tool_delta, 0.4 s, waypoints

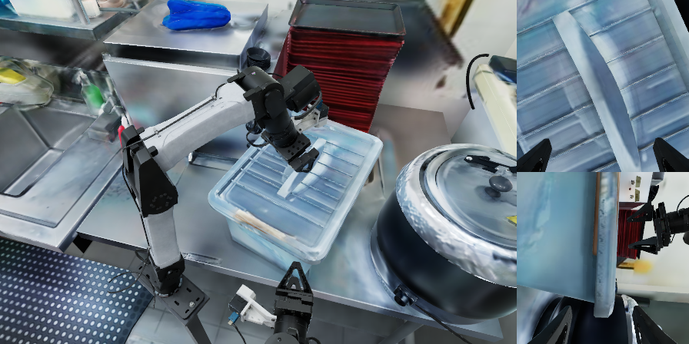R 73 583 245, 17 7 98, -1 -100 7, 61. L 89 512 511, 35 91 22, 55 0 -84, 94. Camera 784, 0 74 67, 100 0 0

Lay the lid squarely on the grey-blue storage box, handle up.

done
